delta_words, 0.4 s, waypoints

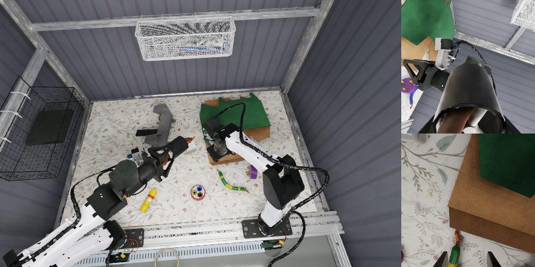R 66 868 396, -5 99 13, 86 -2 51, 36. L -116 666 312, 64 23 73, -5 -94 34, 57. Camera 962, -1 86 51, 100 1 0

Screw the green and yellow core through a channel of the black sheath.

R right 11 down 26 near 41 tipnear 23 cw 13 tipright 2 close 1 L left 1 up 13 away 4 tipaway 1 ccw 2 tipright 3 close 41
